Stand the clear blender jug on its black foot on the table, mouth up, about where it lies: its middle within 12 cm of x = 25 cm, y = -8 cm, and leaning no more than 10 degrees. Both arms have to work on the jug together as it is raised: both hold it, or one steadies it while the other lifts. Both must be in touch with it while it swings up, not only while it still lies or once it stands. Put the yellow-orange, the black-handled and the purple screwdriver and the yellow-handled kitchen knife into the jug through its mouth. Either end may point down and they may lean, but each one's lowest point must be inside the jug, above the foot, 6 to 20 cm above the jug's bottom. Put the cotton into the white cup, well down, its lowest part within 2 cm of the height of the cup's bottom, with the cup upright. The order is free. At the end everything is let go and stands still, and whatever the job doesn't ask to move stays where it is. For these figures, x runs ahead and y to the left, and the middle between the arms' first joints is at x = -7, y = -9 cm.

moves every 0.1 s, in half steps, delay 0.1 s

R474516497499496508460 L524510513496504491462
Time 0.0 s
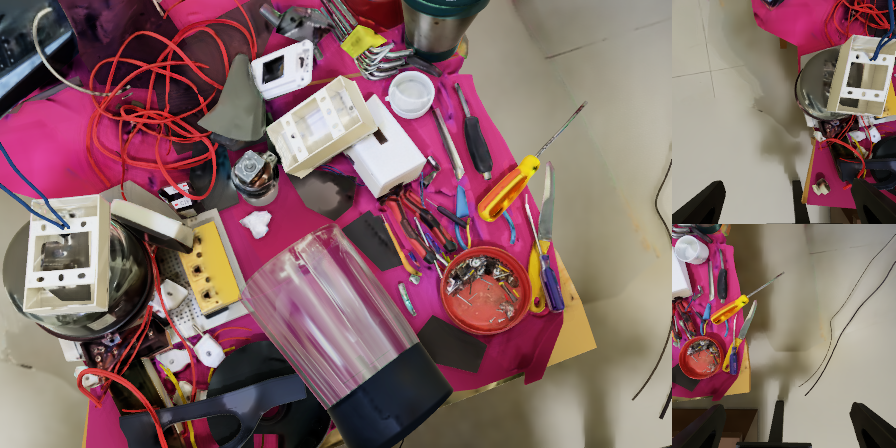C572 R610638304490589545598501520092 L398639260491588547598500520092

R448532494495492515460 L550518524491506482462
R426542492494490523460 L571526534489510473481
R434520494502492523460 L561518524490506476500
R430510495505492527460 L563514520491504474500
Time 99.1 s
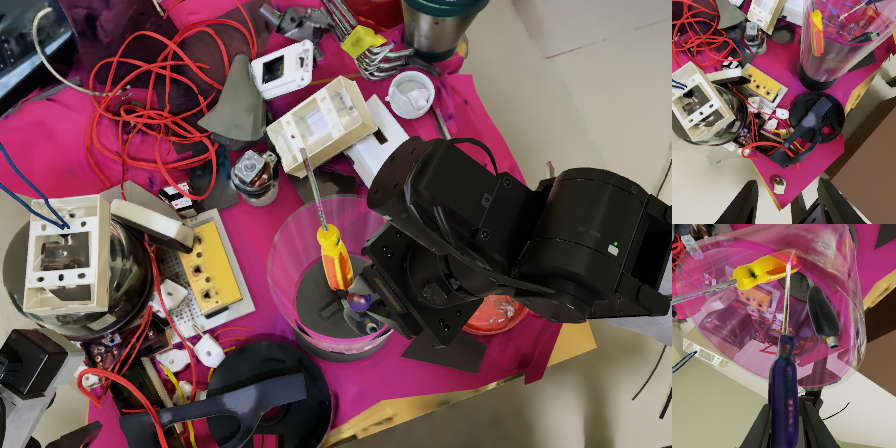C572 R506648278451587499559533426023 L447634251532583546583499445044

R486550522478506500490
R490552522478506498490
R491554525478508496490
R494550521480506496490
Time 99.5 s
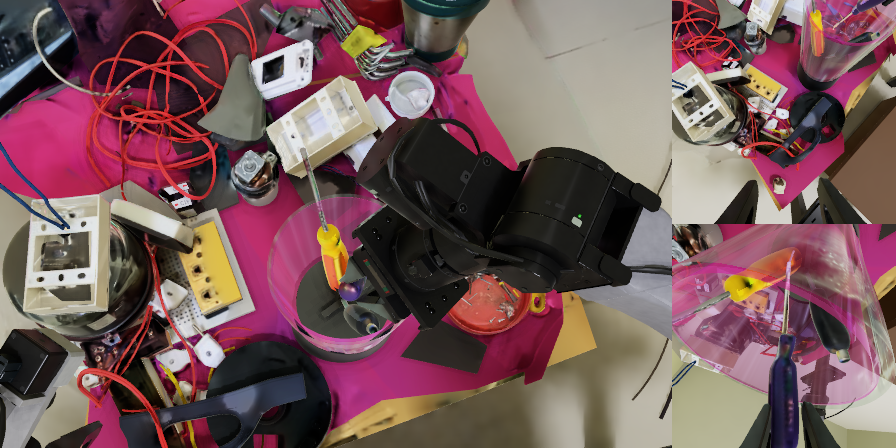C572 R505651280450586494557528423023 L447634251532583546583499445044

R495546517482506497490
R497542516484506497490
R497542516485506495490
R497544518485506495490
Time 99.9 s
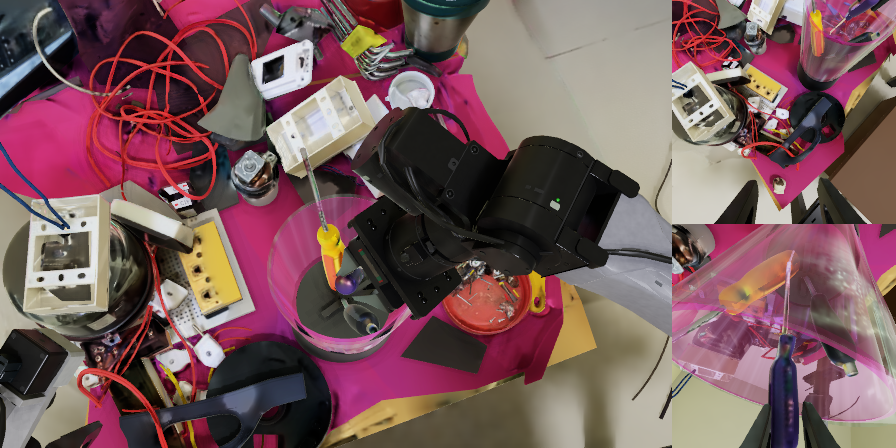C572 R504654282450586491556524421023 L447634251532583546583499445044

R497544518485504495490
R499534514489504496490
R500526512490504498490
R500520508492502499490
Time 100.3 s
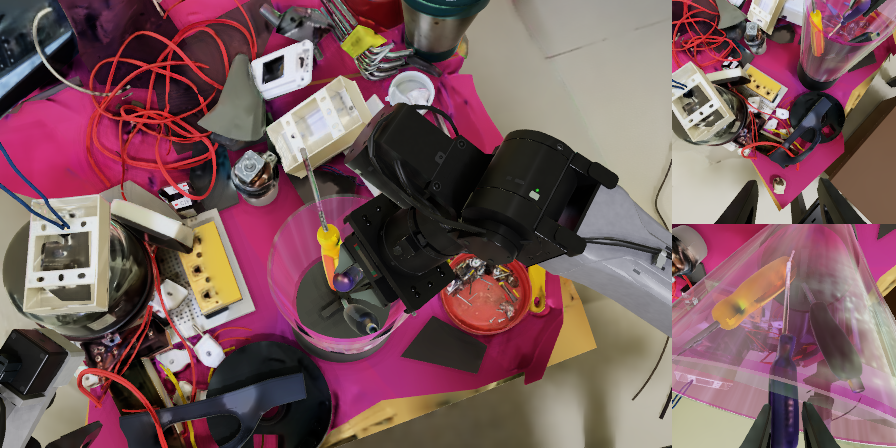C572 R503657283451587489555521419023 L447634251532583546583499445044

R500518508492502499490
R502520509492502499490
R502520509492502499490
R502520509492502499490
R501518504494502497490
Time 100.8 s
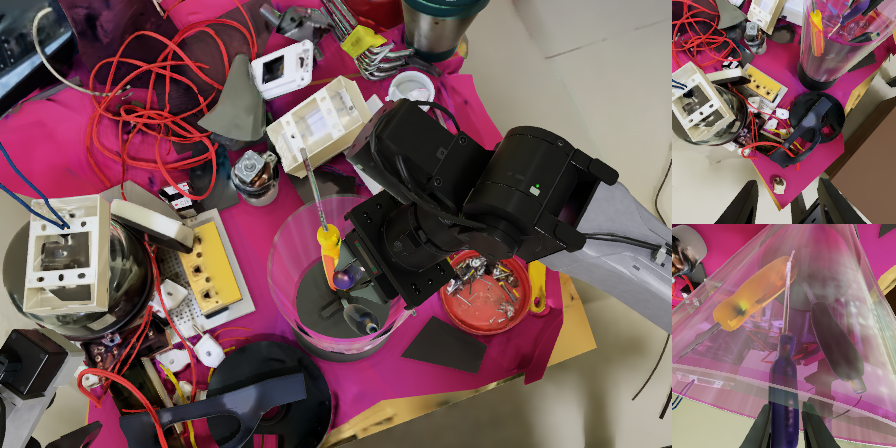C572 R504658284451586488555520419023 L447634251532583546583499445044

R500514500
R498506498
hold
hold
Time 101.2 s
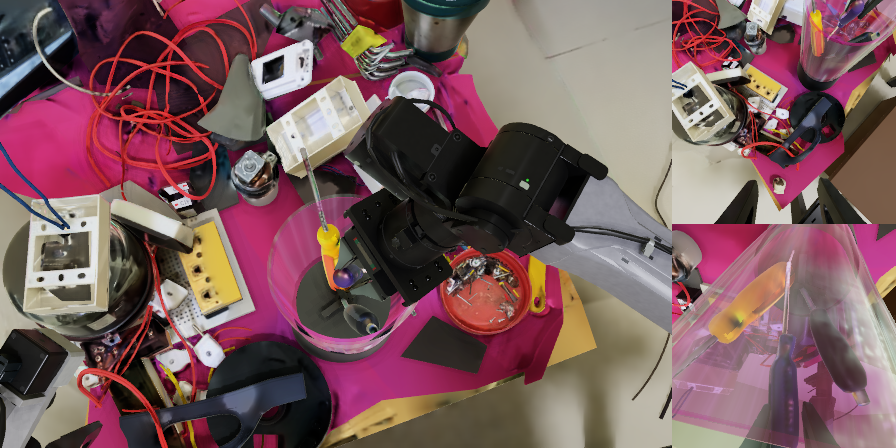C572 R504659284451586486554518418023 L447634251532583546583499445044

hold
R500500498500500500514
R500500498500500500512
R500500498500500500511
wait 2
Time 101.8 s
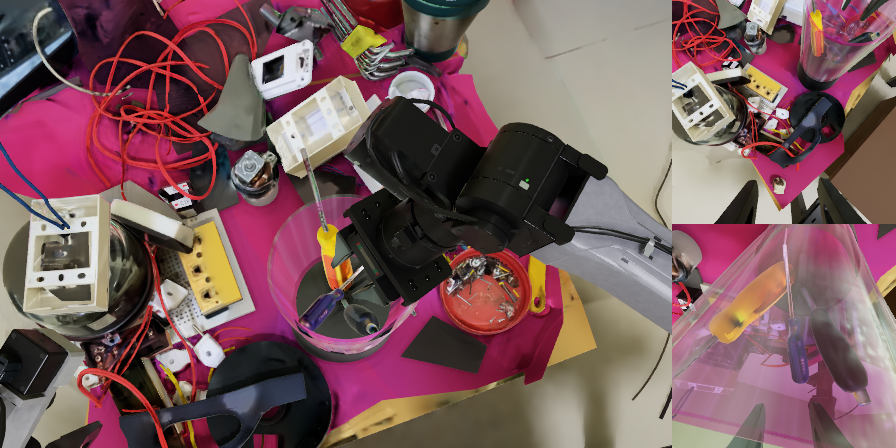C572 R503659284451586486554518418034 L447634251532583546583499445044

hold
R530464502511494498500
R558430505521490496500
R584418510528484493500
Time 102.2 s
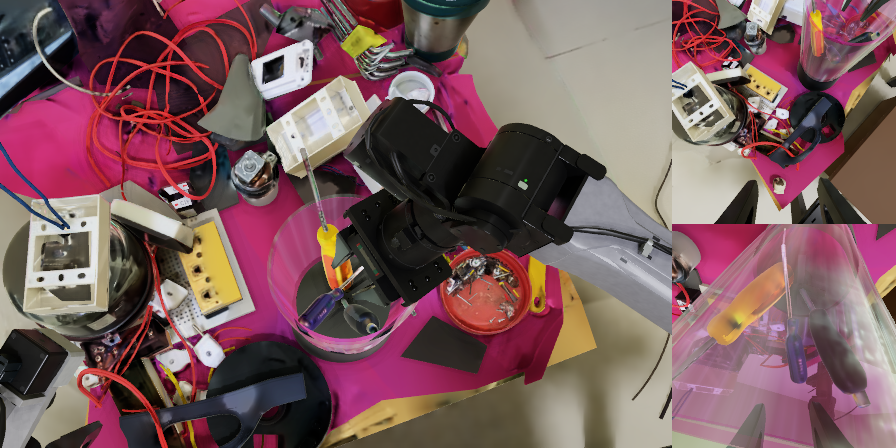C572 R504659284452587486555518419034 L447634251532583546583499445044

R605416518532482490500
R617430518533482486500
R618456520534480482500
R616478520534478480500
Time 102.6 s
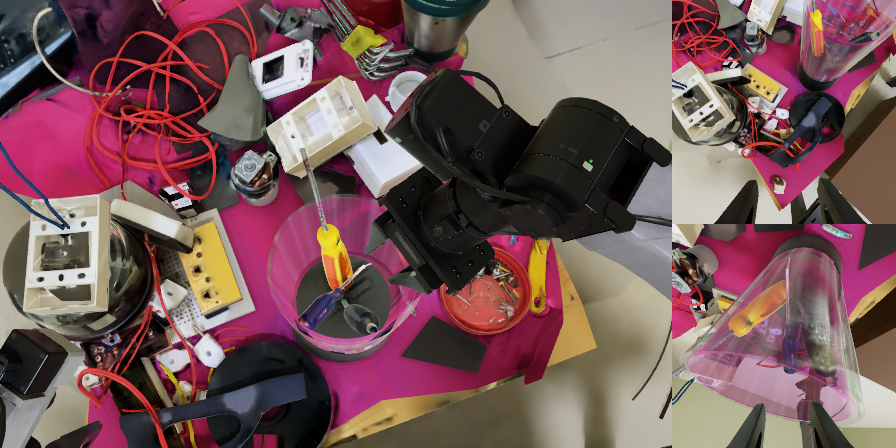C572 R515651287455589493561525425034 L447634251532583546583499445044

R616504522531476477500
R609524527531476475506
R596534530531476475506
R585534532535476478500
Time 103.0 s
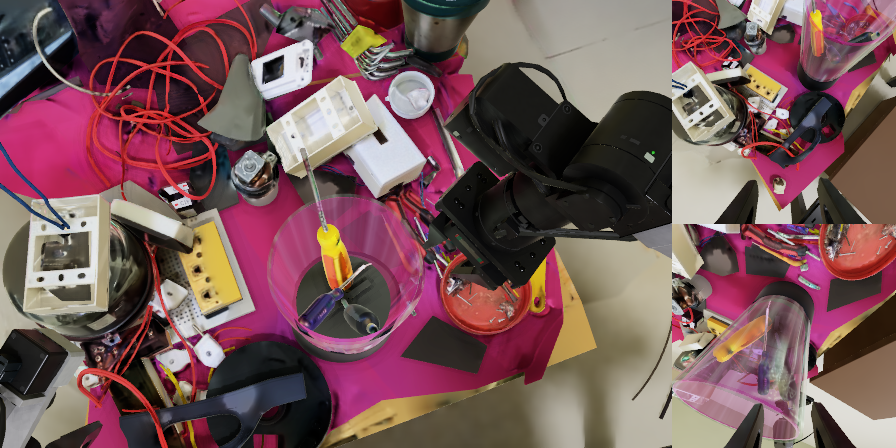C572 R531657289468595495571521433040 L447634251532583546583499445044

R576534539536474482500
R573534544538476483500
R570534548537476485500
R566536547538476483500
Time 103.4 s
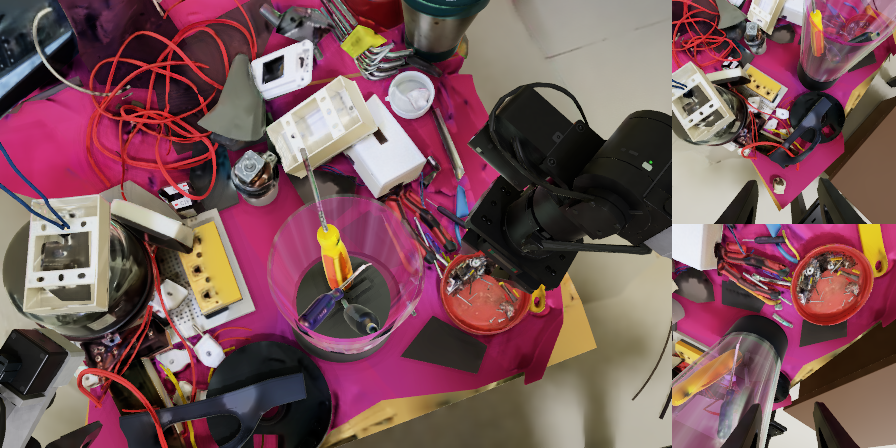C572 R542667291478598500580518442040 L447634251532583546583499445044

R564536547538474483500
R564536549538474483500
R564536551538476483500
R564536551538476481500
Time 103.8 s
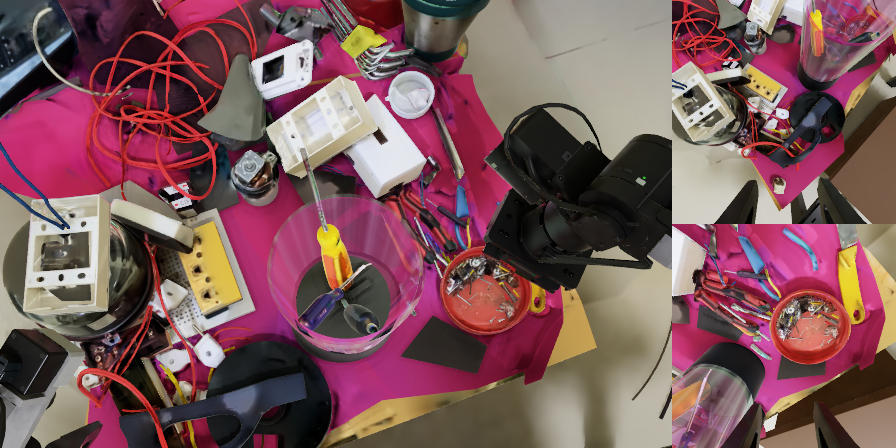C572 R551679295486599506587515452040 L447634251532583546583499445044

R564536551536476480500
R563536553536476480500
R563536555536476480500
R559532554536476480500
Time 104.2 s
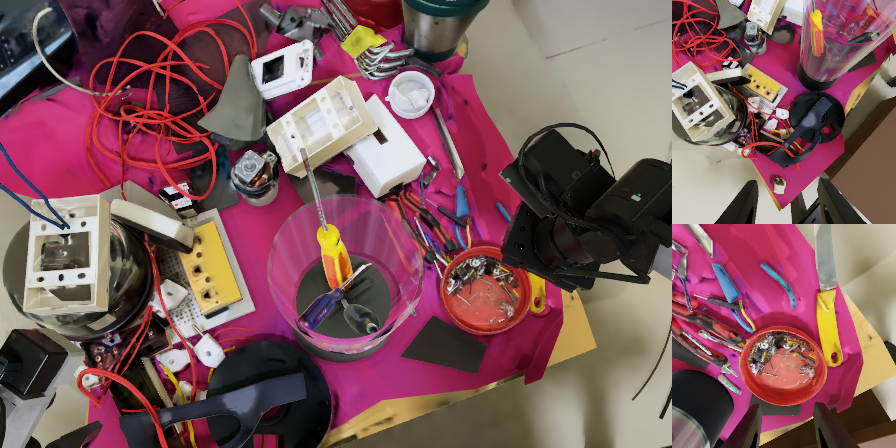C572 R560690298494599513592510462040 L447634251532583546583499445044

R542512547534480484500
R536504545531482486500
R533498543530484489500
R535498539527488489500
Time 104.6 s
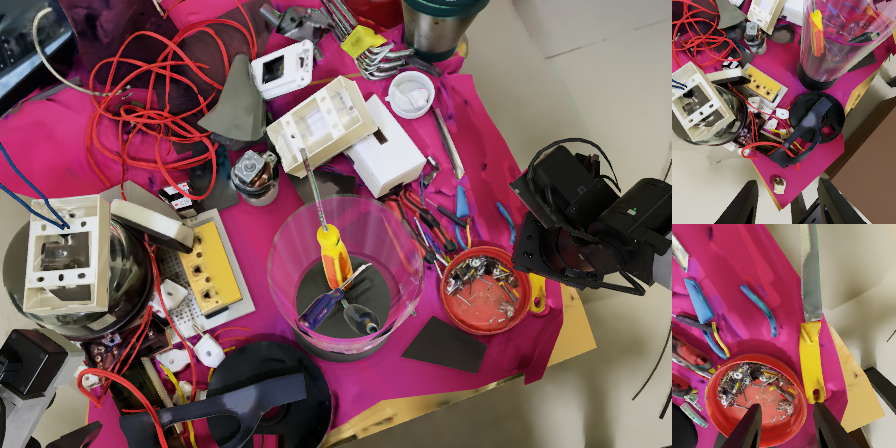C572 R565697301498598520595508471040 L447634251532583546583499445044

R534496535525490488500
R528490536525490488500
R525488531522492490500
R525486529520492490500
